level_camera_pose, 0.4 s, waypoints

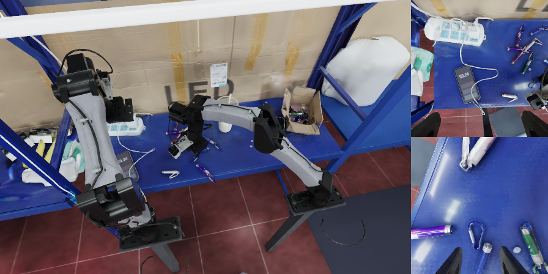R -58 769 522, -12 99 -12, -66 2 76, 44. L -285 505 474, -7 87 48, 99 -1 17, 92. Camera 815, 0 79 62, 100 1 0
R485692380488599488434502576044 L429626369493587548599499517092

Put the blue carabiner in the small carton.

R486705379489599488432501573043
